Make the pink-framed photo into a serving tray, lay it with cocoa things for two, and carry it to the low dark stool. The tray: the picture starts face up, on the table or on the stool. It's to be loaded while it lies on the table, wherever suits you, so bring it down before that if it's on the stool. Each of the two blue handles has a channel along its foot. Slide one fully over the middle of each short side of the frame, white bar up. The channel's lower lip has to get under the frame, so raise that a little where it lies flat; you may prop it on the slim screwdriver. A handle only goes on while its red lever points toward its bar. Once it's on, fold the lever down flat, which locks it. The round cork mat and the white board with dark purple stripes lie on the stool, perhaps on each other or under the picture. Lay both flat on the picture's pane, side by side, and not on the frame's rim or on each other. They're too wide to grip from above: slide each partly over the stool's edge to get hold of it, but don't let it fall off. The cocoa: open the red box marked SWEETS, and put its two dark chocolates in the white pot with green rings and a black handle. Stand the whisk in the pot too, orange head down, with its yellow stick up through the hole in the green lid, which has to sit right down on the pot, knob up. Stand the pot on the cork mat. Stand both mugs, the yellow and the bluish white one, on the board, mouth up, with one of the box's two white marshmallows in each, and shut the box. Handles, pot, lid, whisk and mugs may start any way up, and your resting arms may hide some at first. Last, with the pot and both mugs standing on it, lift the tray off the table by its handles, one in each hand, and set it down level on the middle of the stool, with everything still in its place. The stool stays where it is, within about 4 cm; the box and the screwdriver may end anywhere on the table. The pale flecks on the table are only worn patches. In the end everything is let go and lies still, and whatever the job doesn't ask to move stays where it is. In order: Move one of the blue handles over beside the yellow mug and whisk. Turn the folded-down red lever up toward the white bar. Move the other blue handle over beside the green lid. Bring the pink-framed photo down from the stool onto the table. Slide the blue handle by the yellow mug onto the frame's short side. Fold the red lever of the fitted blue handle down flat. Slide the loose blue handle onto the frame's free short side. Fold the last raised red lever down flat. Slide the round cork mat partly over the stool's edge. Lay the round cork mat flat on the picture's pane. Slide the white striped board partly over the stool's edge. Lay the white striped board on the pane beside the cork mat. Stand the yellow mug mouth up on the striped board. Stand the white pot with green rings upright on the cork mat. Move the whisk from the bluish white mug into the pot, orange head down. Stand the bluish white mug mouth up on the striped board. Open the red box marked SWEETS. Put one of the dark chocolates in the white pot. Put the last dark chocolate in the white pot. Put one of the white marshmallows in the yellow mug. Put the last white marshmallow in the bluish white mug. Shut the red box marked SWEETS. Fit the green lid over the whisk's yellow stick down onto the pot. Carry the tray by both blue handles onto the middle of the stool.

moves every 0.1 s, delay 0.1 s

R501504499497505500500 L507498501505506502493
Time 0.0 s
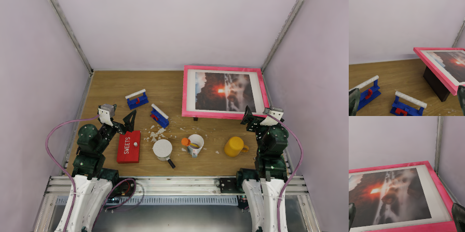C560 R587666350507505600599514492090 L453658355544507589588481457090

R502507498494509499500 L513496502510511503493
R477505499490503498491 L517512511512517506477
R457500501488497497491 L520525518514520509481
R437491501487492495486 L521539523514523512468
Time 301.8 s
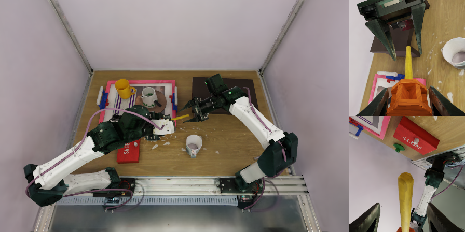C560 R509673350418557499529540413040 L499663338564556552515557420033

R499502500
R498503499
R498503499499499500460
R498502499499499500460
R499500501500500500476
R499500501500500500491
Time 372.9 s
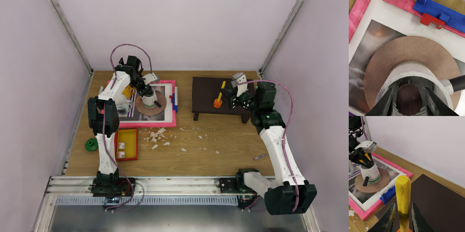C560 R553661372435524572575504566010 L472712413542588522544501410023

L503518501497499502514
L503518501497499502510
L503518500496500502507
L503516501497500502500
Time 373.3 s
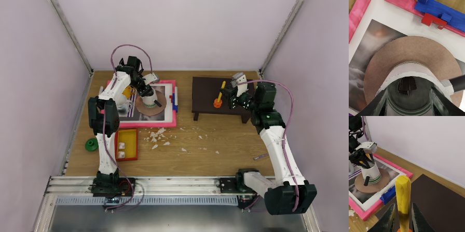C560 R553661372435524572575504566010 L472713413542588522545501411033

L501511500
L499506500
L499506500
L499506500
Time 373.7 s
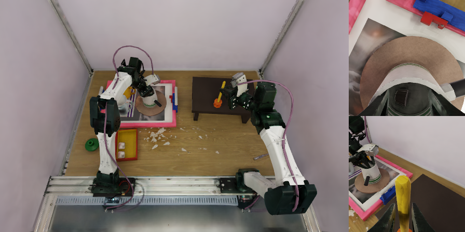C560 R553661372435524572575504566010 L473715413541589521544501410032

L497503498
L496502495497500501500
L492495493497500501500
L489488491497500501500
L487481491
L485474492499500501500
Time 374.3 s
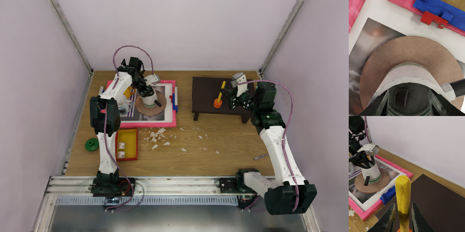C560 R553661372435524572575504566010 L473715413541589520545500411032

L488472493
L489472496
L491475498503501499500
L493476499504501498500
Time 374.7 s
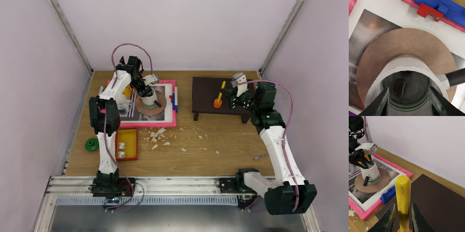C560 R553661372435524572575504566010 L471713411539591517546497411032

L495478500504501498500
L495478500505501498500
L495478500505501498500
L496478500505502498500
L496479500505501498500
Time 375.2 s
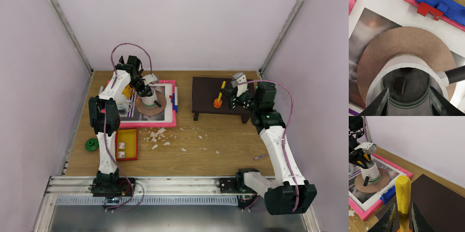C560 R553661372435524572575504566010 L470713411538591516546497411032

L498479500504501498500
L501479500504501498500
L503482500504501498500
L503489499502501498500
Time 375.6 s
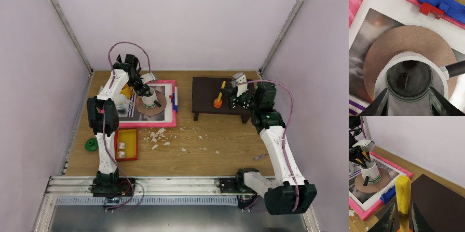C560 R553661372435524572575504566010 L469709411539590519545500411032

L503497498
L503503499
L502506500
L501506500
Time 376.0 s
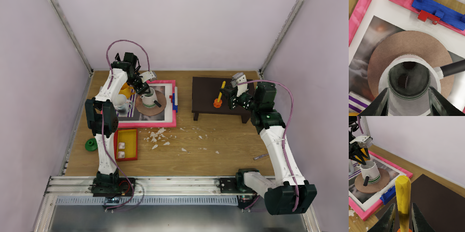C560 R553661372435524572575504566010 L469706411540589520545500410032

L501506501
L501506501
L501506501
L500506501
L500505501
L500505501
L498505497499501501500
L496504494498501502500
L492501486497503505500
L490498478496504507500
L485494469496506510500
L480488463496507512500
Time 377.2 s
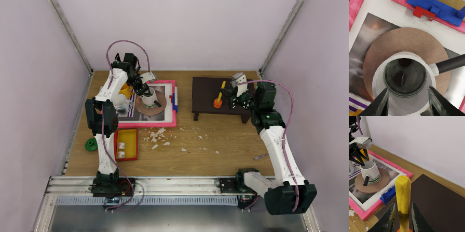C560 R553661372435524572575504566010 L469707408539590517542498409032

L474481454497508515506
L470475447498510517506
L465476437498512521508
L460479430497513523505
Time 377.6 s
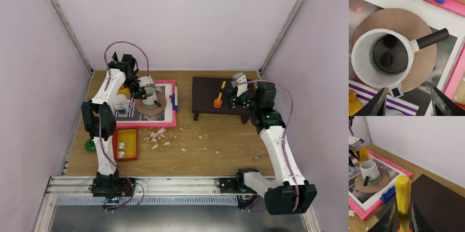C560 R553661372435524572575504566010 L464704398531594511536499407038

L457492424496514526506
L454502422495515527500
L455520422494515527500
L458532425494515526500
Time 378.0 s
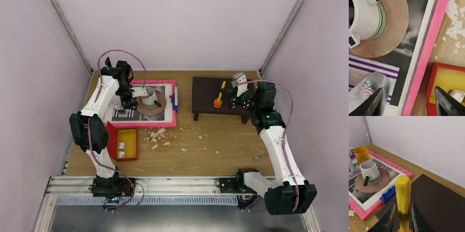C560 R553661372435524572575504566010 L453702377513599506525502403044

L463541432494514524500
L466544443496513522500
L470543451497512519505
L472542453496511517505
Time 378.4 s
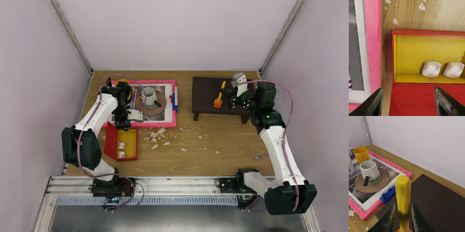C560 R553661372435524572575504566010 L442717352493600494512495401045

L477532463497509514500
L482522473499508511500
L487511487501506508500
L490506492501504507500
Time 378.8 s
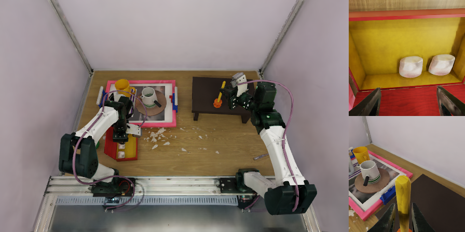C560 R553661372435524572575504566010 L439725343485598490507491401048

L492503495501503506500
L493502494500503505500
L493502493500503505500
L492502492499503505500
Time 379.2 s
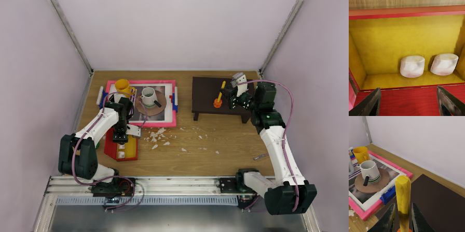C560 R553661372435524572575504566010 L438725343484598492506493400048

L493502493499502504500
L495501495500501503500
L497500497
L499500498
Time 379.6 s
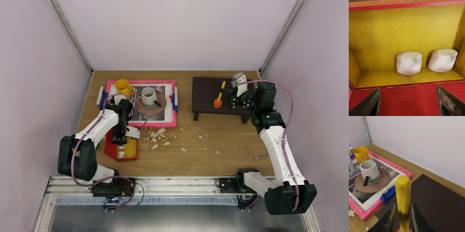C560 R553661372435524572575504566010 L436726341480598492504493400048

hold
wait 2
L501504503501500499500
L502507506502500498500
L501515506503500498500
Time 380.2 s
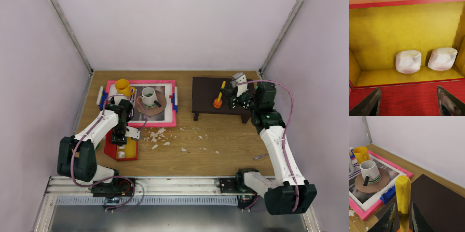C560 R553661372435524572575504566010 L436726341479598493504493400048

L500521506503499498500
L498526504
L497527504
L497525504
